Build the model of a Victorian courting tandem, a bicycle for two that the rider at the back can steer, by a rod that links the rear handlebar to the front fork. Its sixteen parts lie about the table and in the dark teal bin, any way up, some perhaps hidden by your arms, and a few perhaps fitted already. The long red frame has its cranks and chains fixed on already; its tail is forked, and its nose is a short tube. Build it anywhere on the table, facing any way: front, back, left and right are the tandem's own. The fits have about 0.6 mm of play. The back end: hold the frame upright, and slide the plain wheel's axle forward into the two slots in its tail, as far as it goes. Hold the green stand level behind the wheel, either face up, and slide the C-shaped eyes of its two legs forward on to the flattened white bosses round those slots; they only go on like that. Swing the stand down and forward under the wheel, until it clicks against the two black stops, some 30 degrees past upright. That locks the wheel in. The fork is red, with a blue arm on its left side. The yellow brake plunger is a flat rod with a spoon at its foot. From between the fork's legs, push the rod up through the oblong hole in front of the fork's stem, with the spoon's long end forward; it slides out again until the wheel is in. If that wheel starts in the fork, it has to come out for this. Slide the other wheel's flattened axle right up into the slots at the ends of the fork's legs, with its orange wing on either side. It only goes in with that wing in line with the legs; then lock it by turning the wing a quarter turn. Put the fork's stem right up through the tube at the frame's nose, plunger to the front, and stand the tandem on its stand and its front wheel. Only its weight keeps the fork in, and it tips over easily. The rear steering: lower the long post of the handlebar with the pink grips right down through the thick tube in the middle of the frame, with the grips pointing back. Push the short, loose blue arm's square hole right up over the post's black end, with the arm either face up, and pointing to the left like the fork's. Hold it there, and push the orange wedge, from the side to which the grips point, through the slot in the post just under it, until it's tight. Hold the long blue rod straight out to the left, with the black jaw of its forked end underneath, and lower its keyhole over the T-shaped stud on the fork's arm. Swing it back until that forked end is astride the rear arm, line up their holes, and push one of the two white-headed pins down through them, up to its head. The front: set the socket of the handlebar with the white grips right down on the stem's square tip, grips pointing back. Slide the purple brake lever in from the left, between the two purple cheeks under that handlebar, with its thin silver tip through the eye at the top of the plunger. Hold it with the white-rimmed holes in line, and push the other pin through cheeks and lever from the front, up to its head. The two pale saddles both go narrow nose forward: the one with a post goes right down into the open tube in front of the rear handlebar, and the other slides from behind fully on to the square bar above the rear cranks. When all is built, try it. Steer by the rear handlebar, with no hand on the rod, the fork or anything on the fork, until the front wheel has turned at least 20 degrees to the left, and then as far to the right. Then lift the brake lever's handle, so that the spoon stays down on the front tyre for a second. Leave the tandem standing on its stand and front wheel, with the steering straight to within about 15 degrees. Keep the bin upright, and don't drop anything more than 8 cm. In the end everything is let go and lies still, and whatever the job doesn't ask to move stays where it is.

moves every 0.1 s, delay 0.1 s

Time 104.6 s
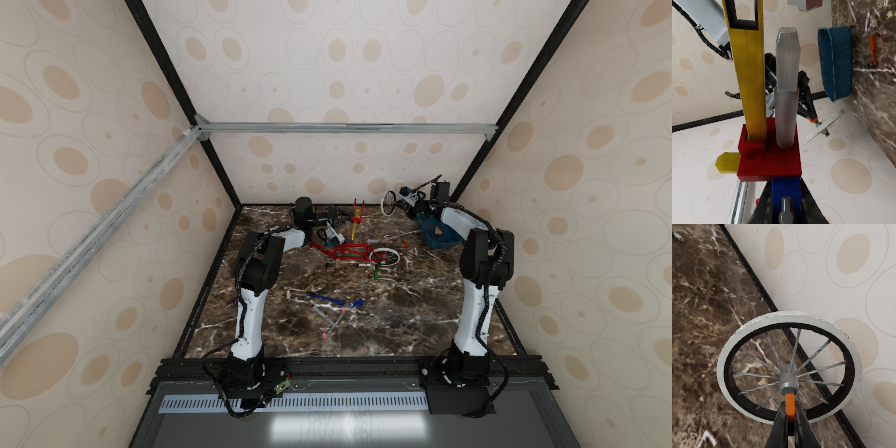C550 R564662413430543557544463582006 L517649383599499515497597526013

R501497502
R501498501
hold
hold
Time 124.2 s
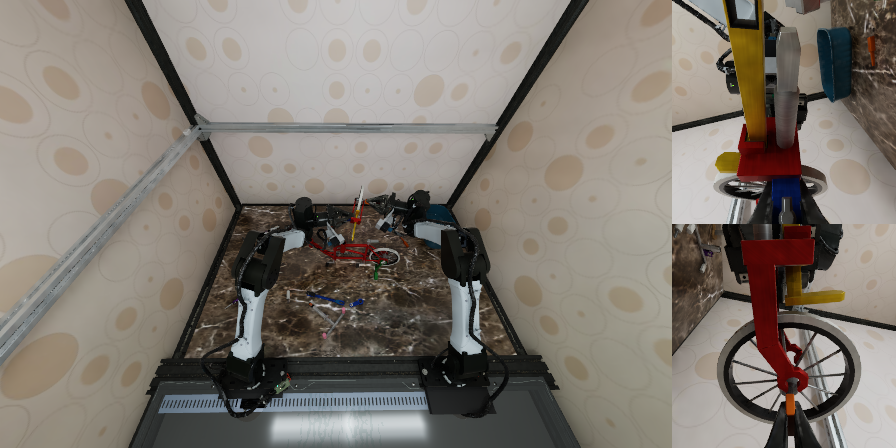C550 R529643397402491519503404473006 L517650382599499515497597525013

R500500495
R500500495
R500499495
R500498495 L500497500
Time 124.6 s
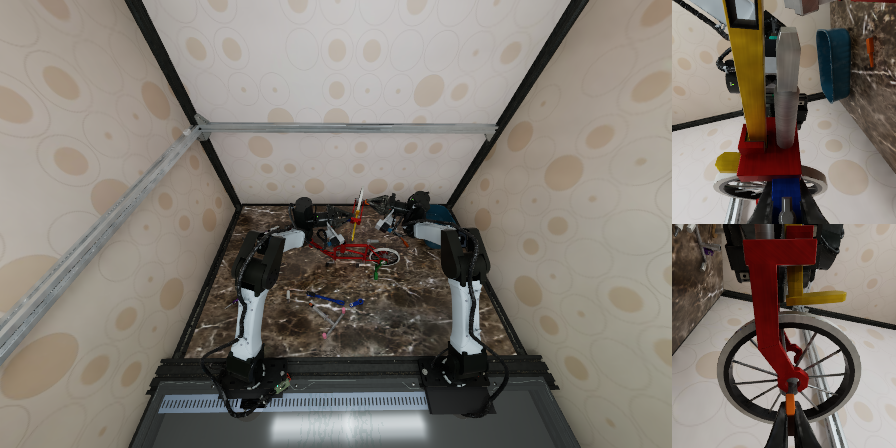C550 R529644397402491520503404474006 L517650382599500515497597524013

R499498496 L500497500
R499498496 L500497500
R500497497 L500497501
R500498498 L500497500
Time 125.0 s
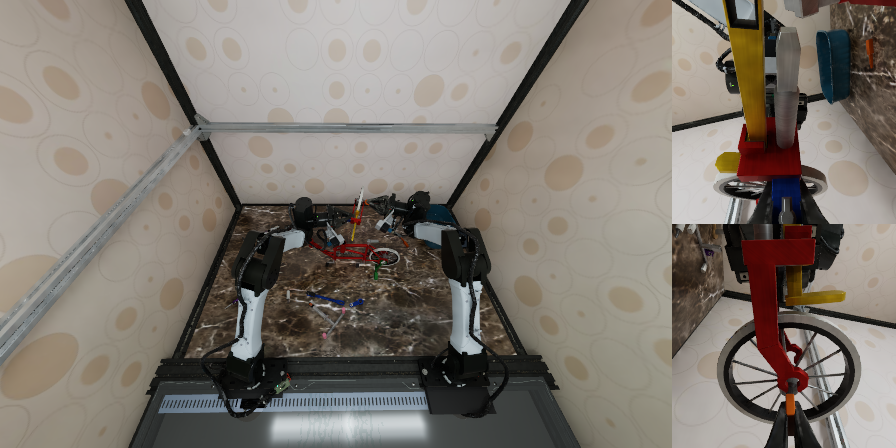C550 R529644396402491520503403475006 L517650382599500515497597524013

R500498498 L500497500
R500498498 L500498501
R499499498
hold
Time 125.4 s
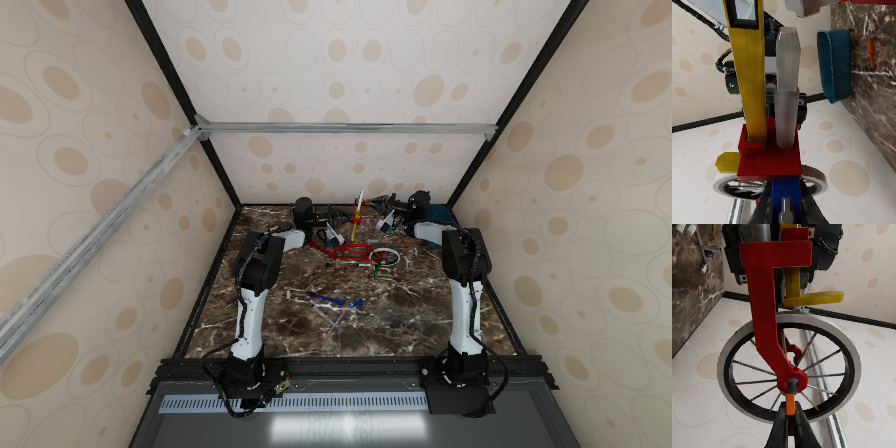C550 R529643396402492520503403475006 L517650382599499514497597525013

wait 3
R500499499
R499498499
R499498499
R499498499
R499498499
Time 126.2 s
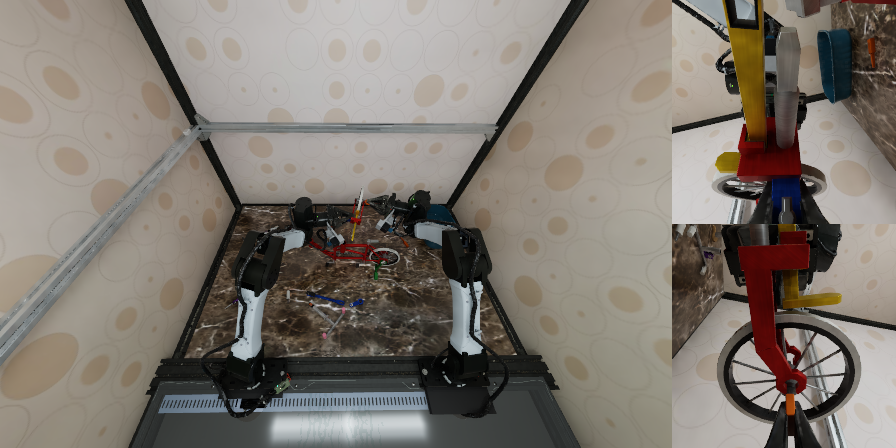C550 R529643396402492519503403475006 L517650382599499514497597526013

R499498499
R499499498
R499499498
R499499498
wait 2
R500501500
